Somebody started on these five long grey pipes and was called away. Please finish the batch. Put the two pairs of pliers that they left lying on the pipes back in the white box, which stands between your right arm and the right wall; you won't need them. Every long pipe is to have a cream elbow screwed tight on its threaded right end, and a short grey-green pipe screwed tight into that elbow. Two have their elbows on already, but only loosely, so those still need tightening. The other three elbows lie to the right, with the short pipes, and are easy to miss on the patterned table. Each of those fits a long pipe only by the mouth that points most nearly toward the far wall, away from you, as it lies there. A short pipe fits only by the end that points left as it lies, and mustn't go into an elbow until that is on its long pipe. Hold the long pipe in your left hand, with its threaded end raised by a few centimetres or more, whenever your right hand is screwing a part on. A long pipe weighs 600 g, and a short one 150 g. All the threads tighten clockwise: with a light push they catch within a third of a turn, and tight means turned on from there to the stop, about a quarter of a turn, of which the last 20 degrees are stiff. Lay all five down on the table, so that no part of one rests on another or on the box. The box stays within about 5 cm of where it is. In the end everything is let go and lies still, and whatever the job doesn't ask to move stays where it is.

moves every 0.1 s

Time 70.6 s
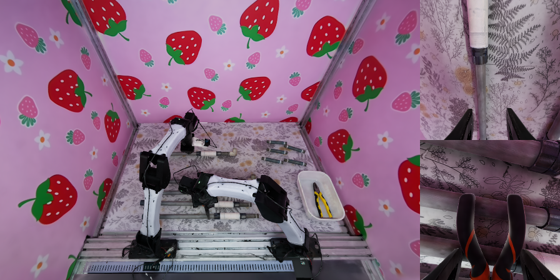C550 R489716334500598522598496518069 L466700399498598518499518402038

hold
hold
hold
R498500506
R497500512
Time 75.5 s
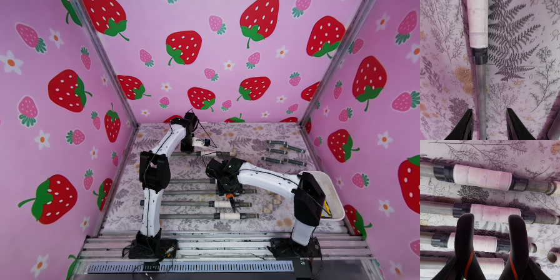C550 R518700340505597522599493511057 L466700399498598518499518402038

R528493503500500504490
R537497502499500503490
R529496502498500503490
R527495502499499503490
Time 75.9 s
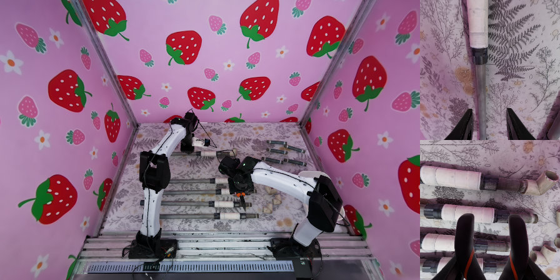C550 R530699341505597522599493509057 L466700399498598518499518402038

R527496501499499503490
R536498500498499503490
R528496501498500503490
R528495501498499503490
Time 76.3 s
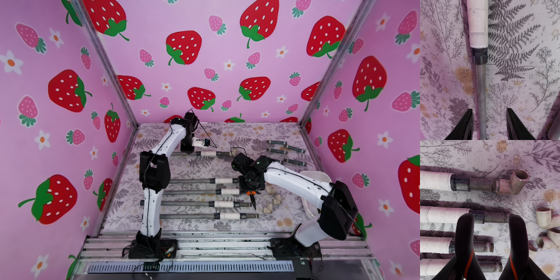C550 R541699342506597522600493506057 L466700399498598518499518402038

R529497501498498503490
R536499499497498503490
R528498500498499503490
R526497500499498503490
